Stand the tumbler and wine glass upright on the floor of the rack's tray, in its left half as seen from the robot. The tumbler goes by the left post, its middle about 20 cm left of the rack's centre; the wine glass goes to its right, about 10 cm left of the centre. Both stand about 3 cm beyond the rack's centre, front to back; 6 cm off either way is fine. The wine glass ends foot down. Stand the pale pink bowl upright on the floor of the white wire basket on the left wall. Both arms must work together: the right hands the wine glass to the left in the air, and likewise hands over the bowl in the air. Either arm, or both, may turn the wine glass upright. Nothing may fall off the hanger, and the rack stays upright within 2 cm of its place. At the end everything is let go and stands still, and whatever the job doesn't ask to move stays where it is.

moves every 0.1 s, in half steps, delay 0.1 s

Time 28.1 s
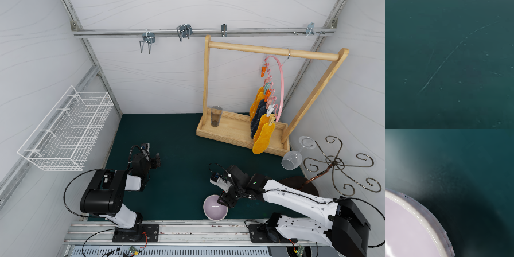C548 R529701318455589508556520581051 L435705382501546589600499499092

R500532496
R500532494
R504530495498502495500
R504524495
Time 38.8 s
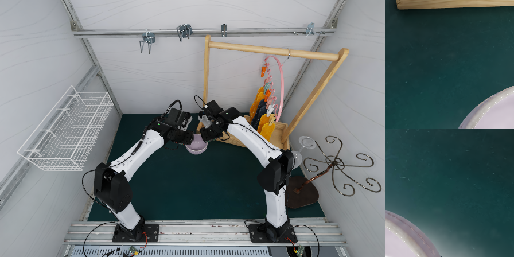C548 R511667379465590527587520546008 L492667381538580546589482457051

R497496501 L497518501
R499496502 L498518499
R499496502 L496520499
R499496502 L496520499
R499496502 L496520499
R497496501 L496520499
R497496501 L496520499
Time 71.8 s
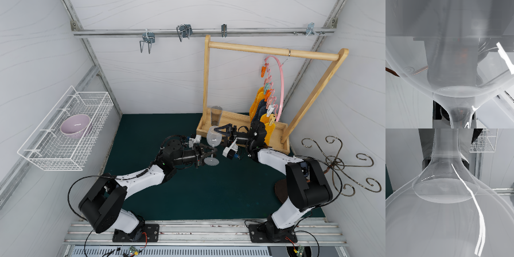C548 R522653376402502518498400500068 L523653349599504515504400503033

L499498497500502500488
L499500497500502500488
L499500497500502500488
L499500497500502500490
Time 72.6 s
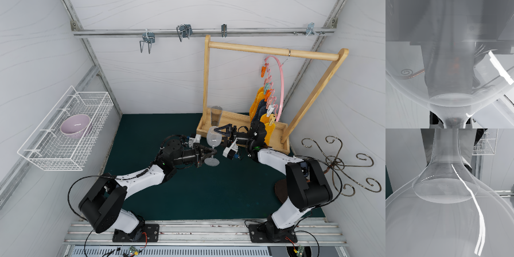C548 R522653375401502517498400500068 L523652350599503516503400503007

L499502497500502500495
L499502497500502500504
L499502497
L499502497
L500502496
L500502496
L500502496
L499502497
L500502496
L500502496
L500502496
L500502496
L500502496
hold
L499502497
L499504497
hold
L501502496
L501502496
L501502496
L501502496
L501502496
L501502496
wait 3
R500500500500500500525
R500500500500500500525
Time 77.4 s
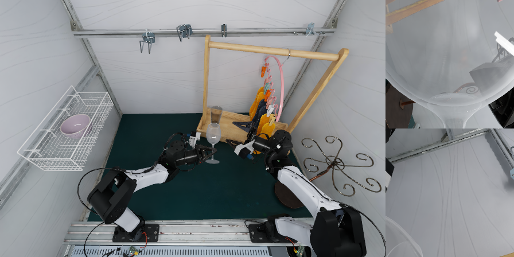C548 R536635365412494547519405524091 L524660357597505526513405471007

R502508488439524533500 L498456557571476503500
R503512492439522533500 L498456557571474503500
R501514496441522533500 L499458555570474502500
R501516498441522533500 L498460552570474502500
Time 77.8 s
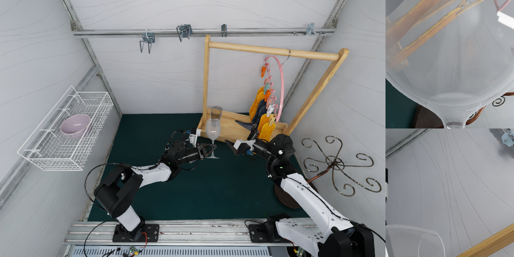C548 R536631363420493560537416540091 L525660363594501534520417448007

R499512497443522534500 L496458552570474502500
R498504499445522533500 L495456549570474502500
R497496501449522534500 L495452547571474503500
R495492502451522535500 L494452545571474503500
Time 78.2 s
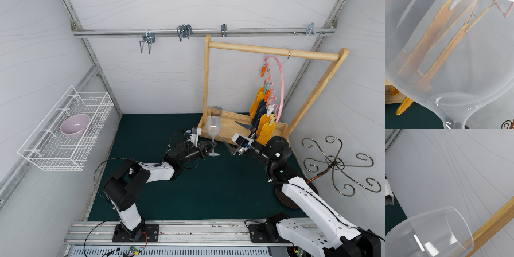C548 R535632363429498570554434553091 L526661369591496541528435430007

R493496502451522535500 L494454545569474504500
R489498500451524535500 L493454542569472504500
R489500502451524535500 L492456540567472504500
R485506505452524531500 L491458535564474505500
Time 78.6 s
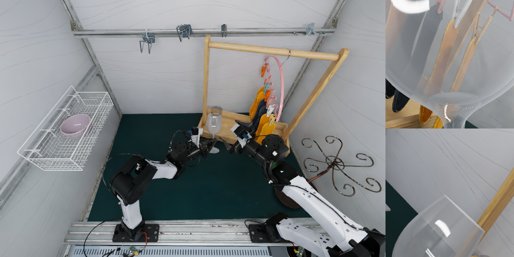C548 R533629363437503578569455557091 L526661373588488546537458417007

R486514508454522528500 L491458531559476503500
R487518506459520523500 L491460529551478502500
R487514501462518522500 L490460526547478500500
R485510499466518524500 L491464524544480501500
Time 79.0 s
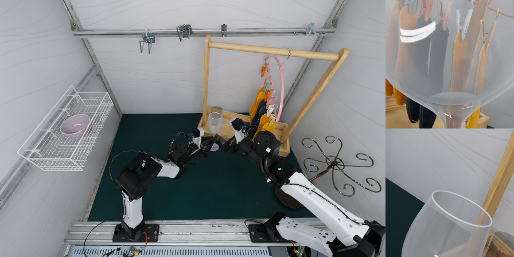C548 R530629364446511584580474555091 L526660376585480548545480413007

R485506499468516524500 L492468523540480502500
R491506497472514524500 L492470521532484501500
R495506496475514523500 L491472518524486498500
R496506494480508518500 L492472516516490497500
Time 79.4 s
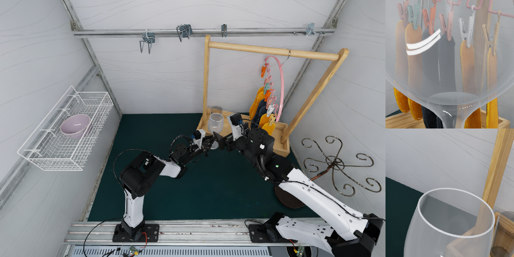C548 R529628365453518587587489549091 L526659378583475549549494413007

R494506493486502514500 L492476516512492496500
R494506493490498509500 L494478517508492496500
R492504493493496506500 L494478517506492496500
R489502494495494507500 L494480517506492496500
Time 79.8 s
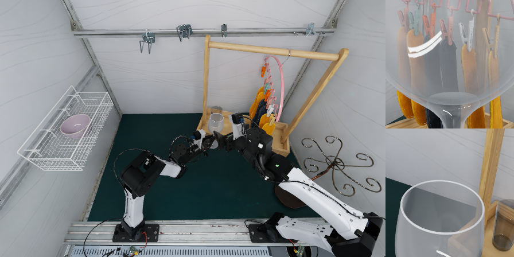C548 R529629365457520588589495545091 L526658378583473549550498413007

R489500494498494506500 L494482517506492496500
R488498493498494506500 L494480517506494496500
R488498493498494506500 L494482517506494496500
R488498493498492506500 L494482515506494496500
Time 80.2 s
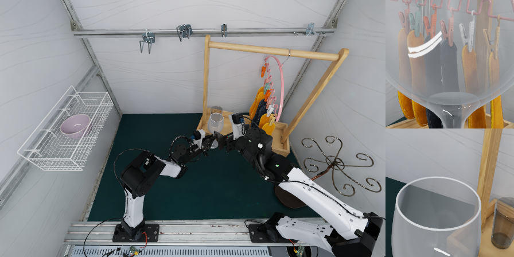C548 R530629365458521588590495544091 L526658378583473549550498414007

R486498493498492506500 L494482515505494498500
R486498493498492506500 L494482515503494497500
R486498493497492508500 L494482515503494497500
R486498493498492506500 L494484515503494497500
R486498493498492506500 L494484515503494497500
R486498493498492506500 L494484515503494497500
R486498493498492506500 L494482515503494497500
R486498493498492506500 L494484515503494497500
R488498493498492506500 L495484513503494497500
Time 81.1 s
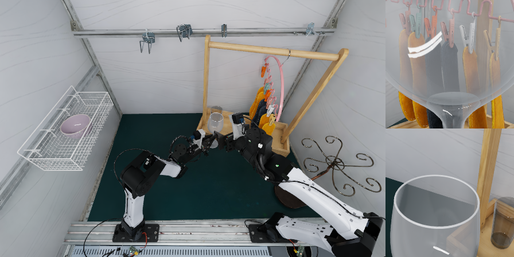C548 R530629365458521588590495544091 L526657378583472549551498414007

R489498494498494506500 L495488513503494497500
R491498495499496504500 L496488511503494497500
R494498498 L496488511503496497500
R496498499 L496488511
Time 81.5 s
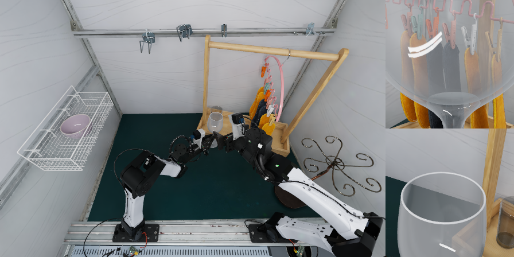C548 R529629364456521587589497545091 L526657378582472549551498414007

R496498499 L496488511
L498488512
L498488510
L497492508
L498496506
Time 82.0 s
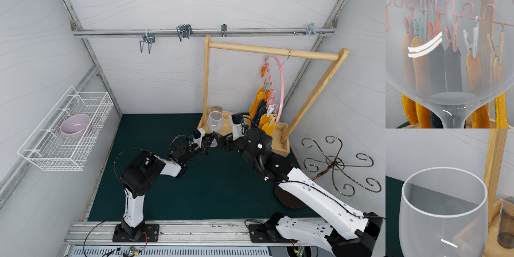C548 R529629364456521587589498546091 L526656379582471550551498414007

L497496508
L497496508
L498496506
L498496506
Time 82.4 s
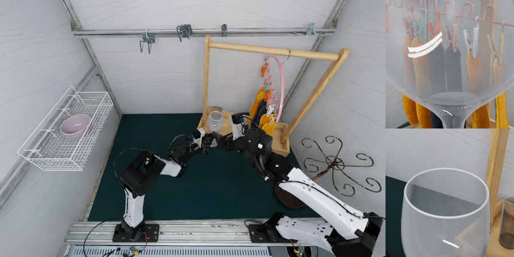C548 R528629364455521587589498546091 L526656379582471550551498414007

L498496506
R494506511 L498496506
R488512521 L498496506
R480518537 L498496506
R478516547500500504500 L498496506
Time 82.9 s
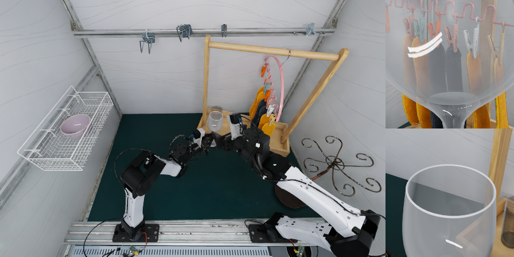C548 R527631365455522586588498547091 L526656379582470550552498414007

R482506538 L499496504
R489494536504502506500
R491486531506502507500
R493484531507502505500
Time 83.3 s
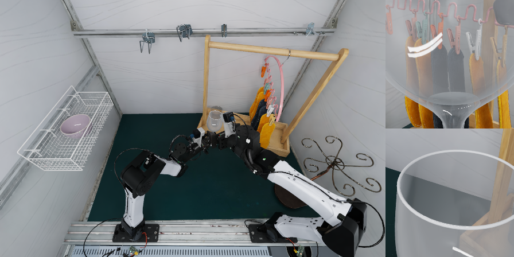C548 R523635371454524586588499548091 L525656380581470550552498415007

R493492530505502504500
R495494524
R496494522
R498492523505502504500
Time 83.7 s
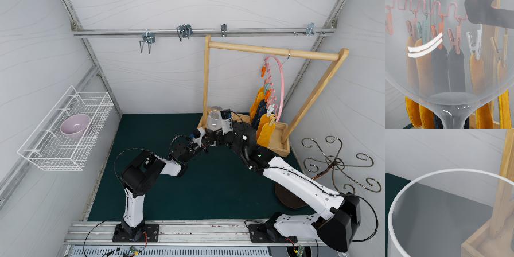C548 R521635375454523586588499547091 L525656380581470550552499415007

R500492523
R499494521
R501492515
R503492510
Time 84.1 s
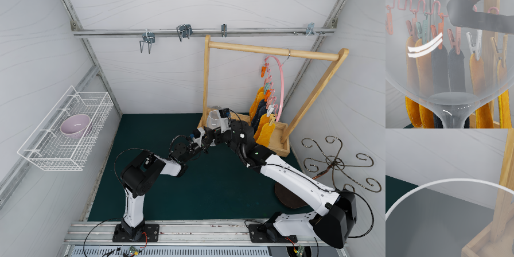C548 R520636377454523586588499547091 L525656380581470550553499415007

R504492508
R504492508
R504492508
R504492506
R504492506
R504494506
R504494506
R504494506
R504494506
R504494506
R504496506
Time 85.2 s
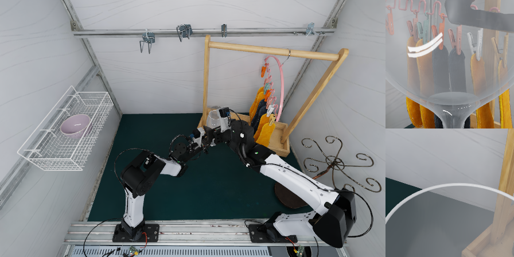C548 R520635377454522586588500547091 L525655380581470551553499415007

R504498506
R503500503
hold
hold
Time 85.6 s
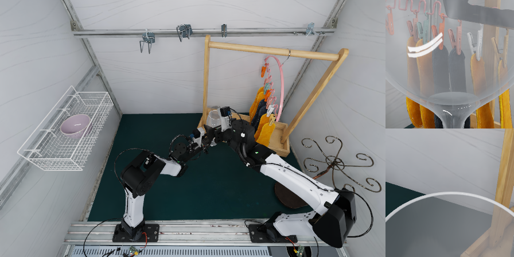C548 R520634378454520587588500547091 L525655380581470551553499415007

hold
R500502500501500498494
R500502500501500498494
R500504500501500498488
R500504500499500497488
R500504500499500497488
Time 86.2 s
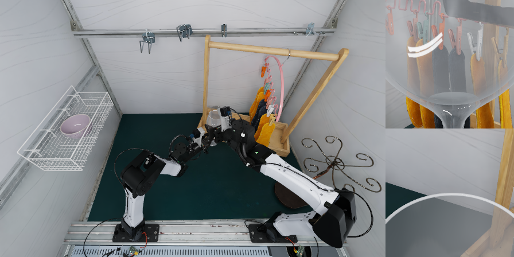C548 R520634378454520587588500547079 L525655380581470551553499415007

R500504500499500497488
R496504499499498497488
R497504497499498497488
R495504496499498497494
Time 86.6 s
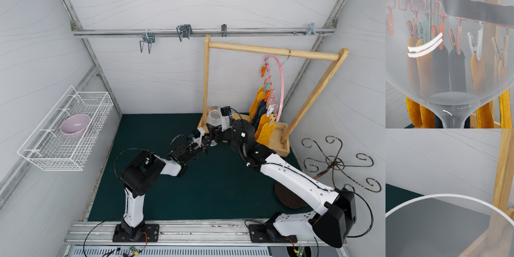C548 R521634379455520587589500546071 L525655380581470551553499415007

R495504496499498497494
R495504496499498497494
R497504497499498497504
R497504497
R496504499
R497504497
R497504497
R497504497
R496504499
R496504499
R498504499
R496504499
R497504497
R497504497
R498504499
R498504499
R498504499
R497504497
R497504497
R498504499
R500504500
R498504499
R497504497
R497504497
R498504499
R500504500
R498504499 L500500500500500500540
